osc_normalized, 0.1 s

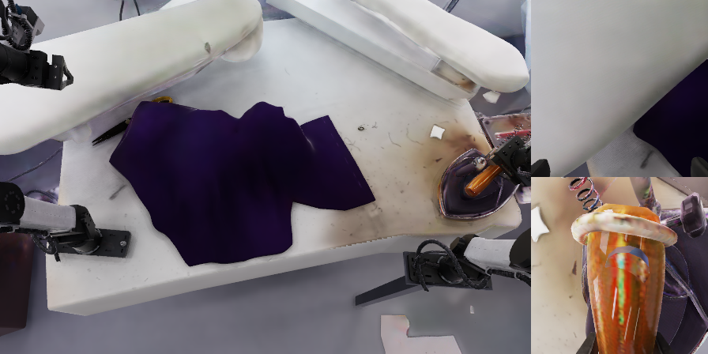R 241 -559 138, 31 -1 -95, -69 -69 -22, 35. L 281 500 320, 48 0 -88, -2 -100 -2, 94. Camera -187 -3 899, 42 2 -91, 8 -100 1

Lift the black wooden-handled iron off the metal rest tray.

[0.001, 0.001, -0.003, -0.006, 0.000, 0.000, 1.00, 0.000, 0.000, 0.000, 0.000, 0.000, 0.000, -1.00]
